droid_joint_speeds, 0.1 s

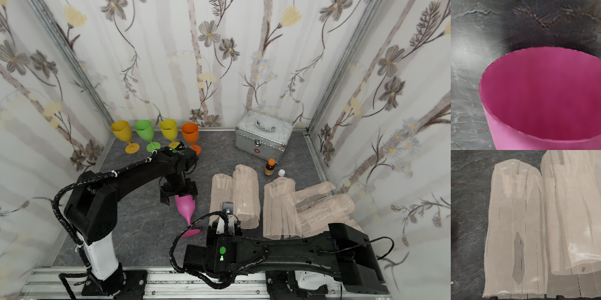R joints 85 83 55 -53 55 86, 159 -63 153, 81 -1 -58, -6 -100 -7, 36. L joints -33 112 85 -70 7 -49, 269 112 78, -17 -1 -99, 27 -96 -4, 94. Camera -55 -62 797, 63 -1 -78, -1 -100 0

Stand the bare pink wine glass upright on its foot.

[-0.10, 0.21, 1.21, -0.62, -0.45, -0.40, 0.62, -0.06, 0.07, -0.30, 0.41, -0.04, -0.06, 0.00]
